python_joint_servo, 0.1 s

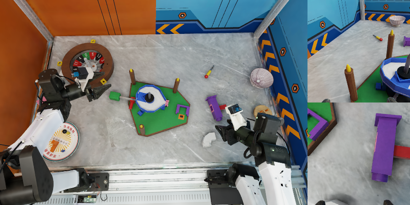R joints -13 42 26 -42 -26 -27, 209 -278 101, 57 31 -76, 40 -91 -8, 55. L joints 7 87 46 15 67 29, 372 199 211, 47 -86 -18, -88 -46 -8, 54. Camera 33 21 837, 36 -1 -93, -3 -100 0
right.servo_j([-0.223, 0.734, 0.452, -0.725, -0.449, -0.465])
right.gripper.move(0.055)
left.servo_j([0.120, 1.514, 0.801, 0.253, 1.163, 0.501])
left.gripper.move(0.054)

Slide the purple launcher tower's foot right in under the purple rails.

right.servo_j([-0.166, 0.778, 0.339, -0.481, -0.254, -0.304])
right.gripper.move(0.056)
left.servo_j([0.285, 1.264, 0.920, -0.469, 1.118, 0.859])
